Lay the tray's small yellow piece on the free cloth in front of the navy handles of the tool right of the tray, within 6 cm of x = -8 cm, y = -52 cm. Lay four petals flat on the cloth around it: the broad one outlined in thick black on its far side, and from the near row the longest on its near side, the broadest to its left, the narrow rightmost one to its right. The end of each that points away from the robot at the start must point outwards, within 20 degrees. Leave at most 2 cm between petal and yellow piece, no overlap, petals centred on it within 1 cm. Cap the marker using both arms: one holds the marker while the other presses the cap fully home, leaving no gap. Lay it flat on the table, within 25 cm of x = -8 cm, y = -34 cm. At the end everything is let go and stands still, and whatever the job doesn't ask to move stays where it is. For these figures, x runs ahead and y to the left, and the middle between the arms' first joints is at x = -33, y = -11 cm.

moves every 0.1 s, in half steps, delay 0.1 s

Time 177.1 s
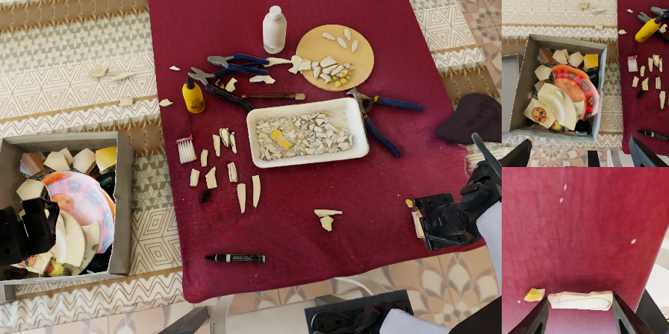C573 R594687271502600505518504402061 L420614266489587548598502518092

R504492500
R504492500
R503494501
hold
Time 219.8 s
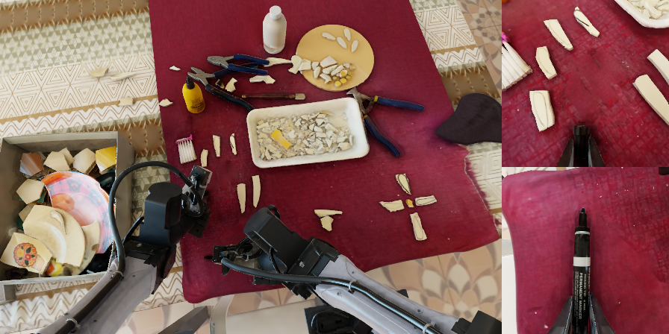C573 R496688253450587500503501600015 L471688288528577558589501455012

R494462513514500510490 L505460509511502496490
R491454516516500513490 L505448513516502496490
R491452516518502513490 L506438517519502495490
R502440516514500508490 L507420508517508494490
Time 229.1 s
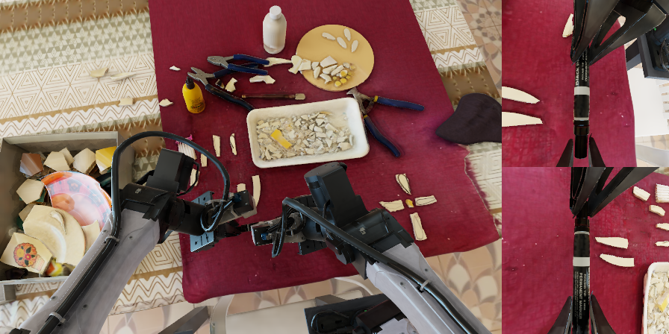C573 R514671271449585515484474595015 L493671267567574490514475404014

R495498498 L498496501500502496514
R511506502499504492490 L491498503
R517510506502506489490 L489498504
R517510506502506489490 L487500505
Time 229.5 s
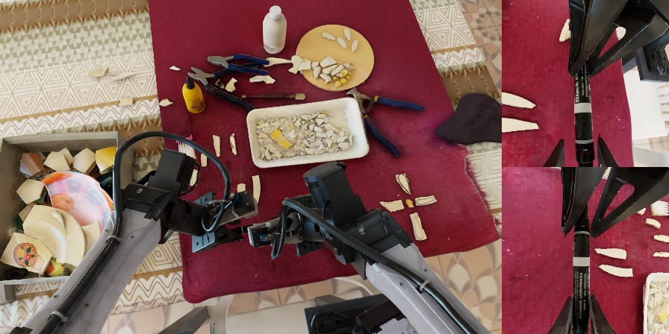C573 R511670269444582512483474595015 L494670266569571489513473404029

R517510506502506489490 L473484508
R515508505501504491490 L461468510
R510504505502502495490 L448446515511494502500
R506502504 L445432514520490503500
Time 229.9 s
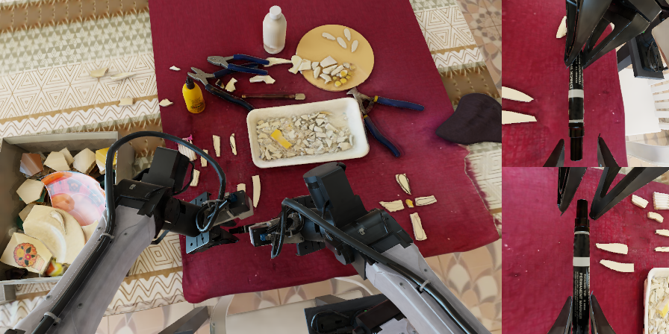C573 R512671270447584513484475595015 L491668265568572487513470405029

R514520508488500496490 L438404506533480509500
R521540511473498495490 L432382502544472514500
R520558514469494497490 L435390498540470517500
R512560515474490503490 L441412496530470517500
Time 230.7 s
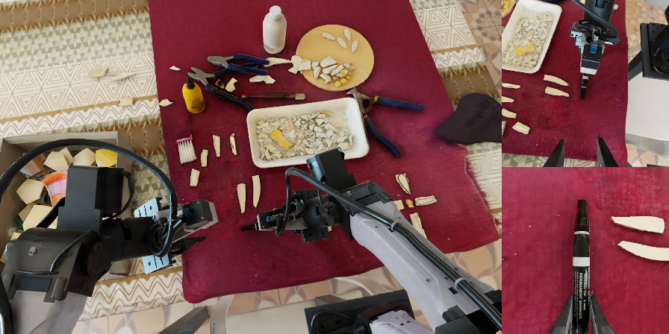C573 R518684273453588498484493598015 L478644264564575517529497404029

R495508491496496508490 L482492503502490506500
R495506491496496508490 L484494504501490504500
R495508491496496508490 L484494504501490504500
R495508493496496508490 L484494504501490504500
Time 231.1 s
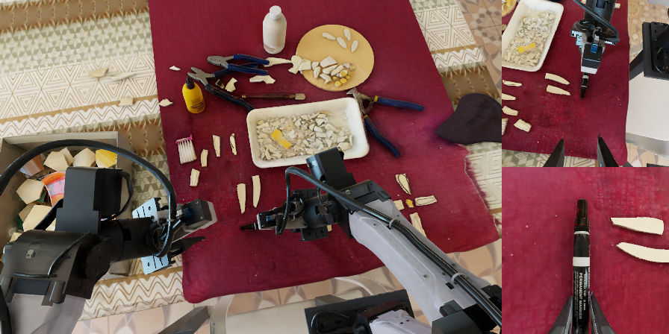C573 R517684273452588498483493598015 L477644264563576518531498405029

R497508491496498506490 L488494502501494504500
R497504493 L493496503
R499502496 L496496501
hold
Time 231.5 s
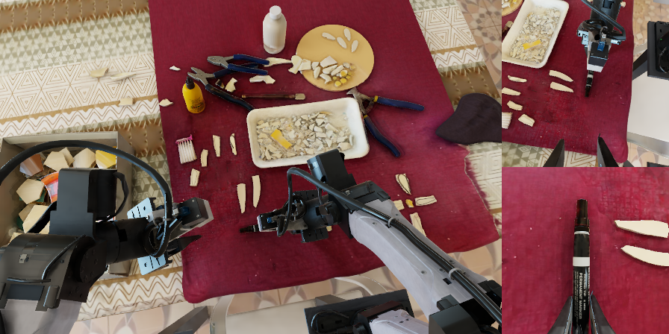C573 R517685272450586496482494598015 L476643264561577521533499406029

hold
hold
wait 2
R501506497497500497490
R502512495492500496490
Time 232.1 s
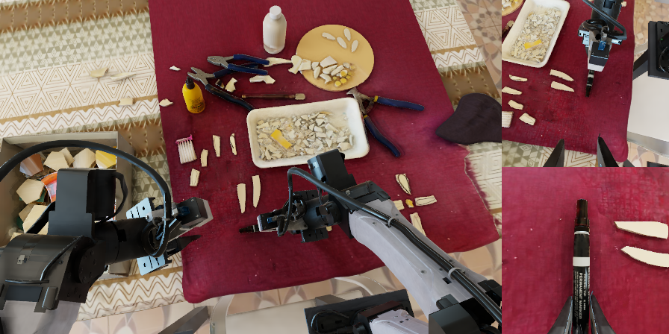C573 R517685272449586496482494598015 L475643264561577521534499406029

R504518492490500497490
R504516494492500496490
R502512495493500498490
R500508496
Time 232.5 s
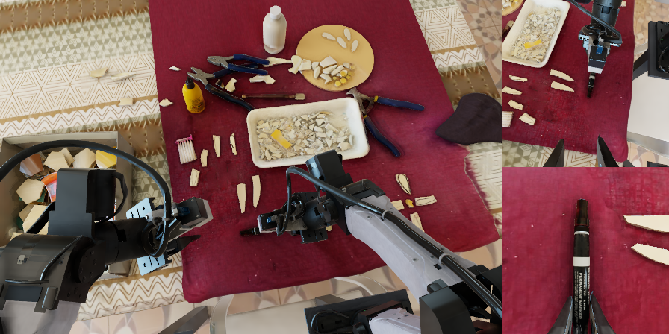C573 R517688271451587492482499598015 L475643264561577521534499406029

R501504497497500499516
R501504497497498497516
R501504497497498497511
R501504497
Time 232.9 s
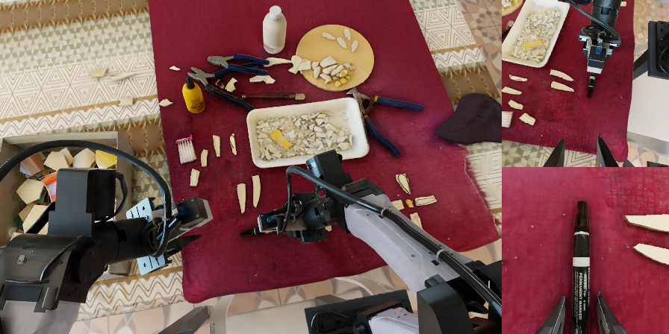C573 R517688270450586491482500598030 L475643264561577521534499406029

R502504499
R502504499
R502496506504500499500
R501486508508500499500
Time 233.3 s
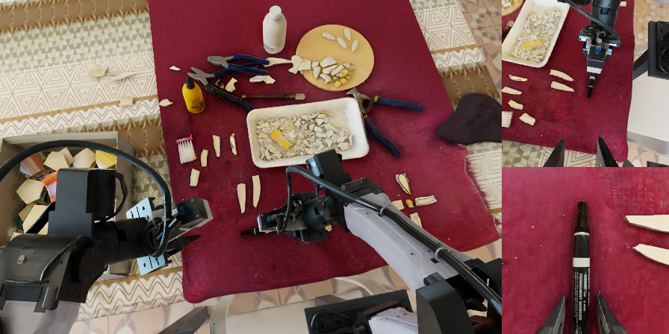C573 R517689270450586490482501598030 L475643264561577521534499406029

R500474511513500501500
R497464516520500501500
R497452520525500504500
R499452520525500504500
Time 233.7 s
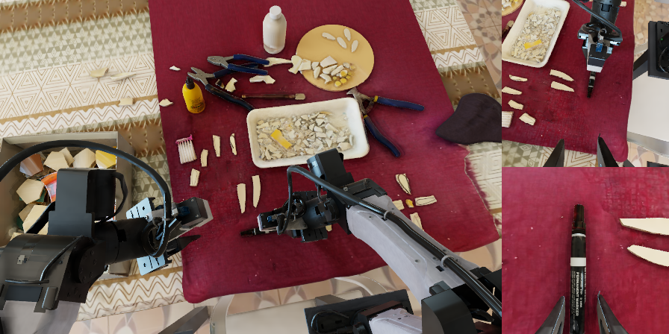C573 R517686272449586494482496598030 L475643264561577521534499406029

R502436512518500502500
R505422507511500502500
R527388503511500502500
R546360504516500503500
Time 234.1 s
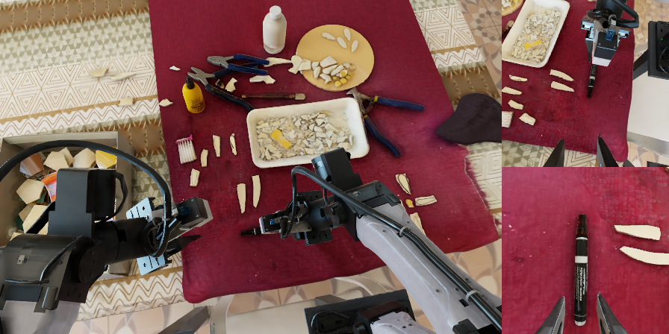C573 R518678270449586495482495598030 L475643264561577521534499406029

R556360502519500506500
R555376503524496506500
R536414504519494506500
R520440508519492506500
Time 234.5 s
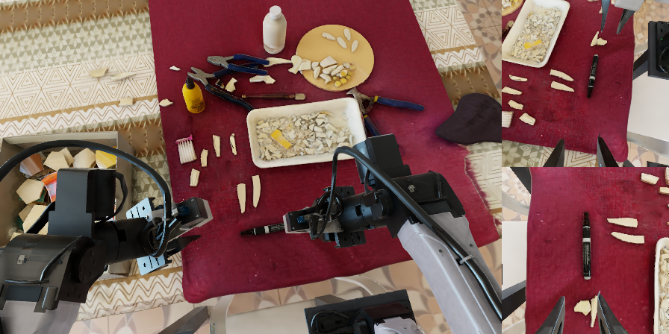C573 R528659268450586497485494599030 L475643264561577521534499406029

R507462508515494505500
R500470506513496506500
R496474506510498505500
R496476506510498505500
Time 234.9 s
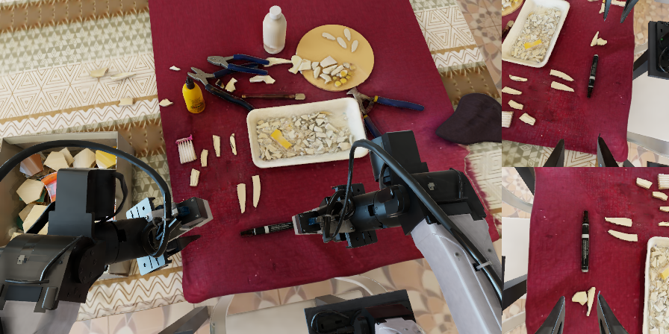C573 R530656268449586498482491598030 L475643264561577521534499406029

R496476506510500505500
R496476506510500505500
R497480503508500504500
R498488501
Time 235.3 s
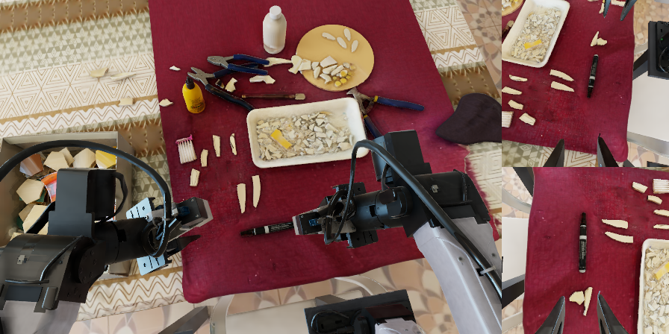C573 R530654269448586501481488598030 L475643264561577521534499406029

R500496500
hold
hold
hold
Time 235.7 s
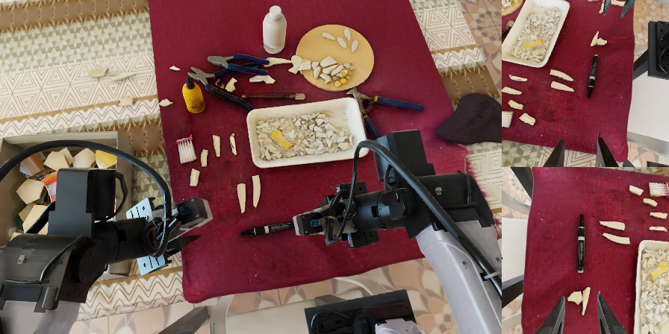C573 R530653269448585502482487597030 L475643264561577521534499406029

hold
hold
hold
hold
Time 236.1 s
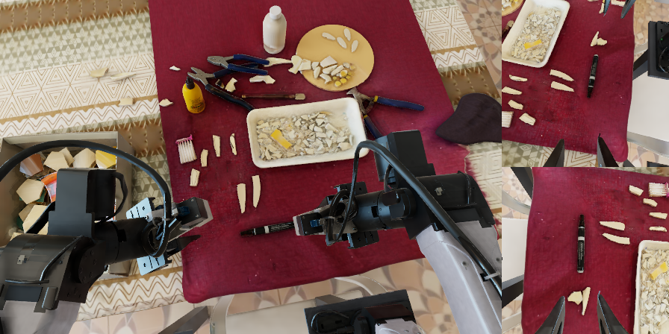C573 R530653269448585502482486597030 L475643264561577521534499406029

hold
hold
hold
hold
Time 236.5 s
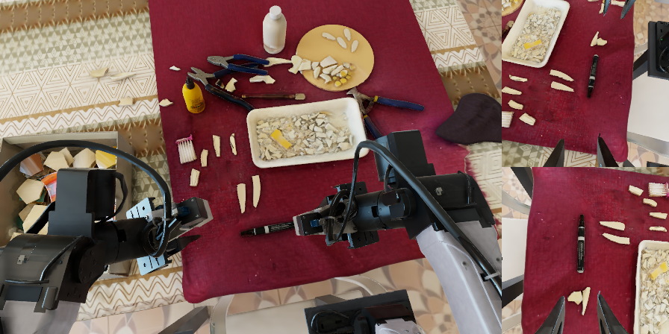C573 R530653269448585502482486597030 L475643264561577521534499406029

hold
hold
hold
hold
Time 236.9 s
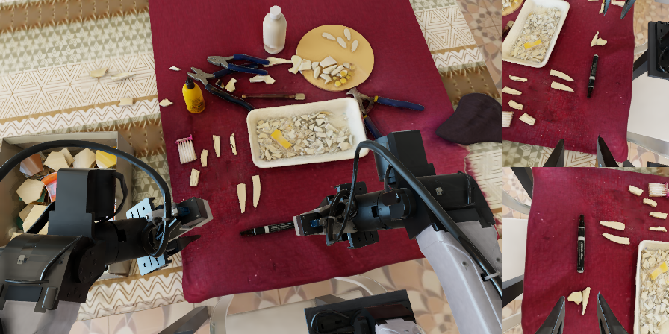C573 R530653269448585502482486597030 L475643264561577521534499406029

done
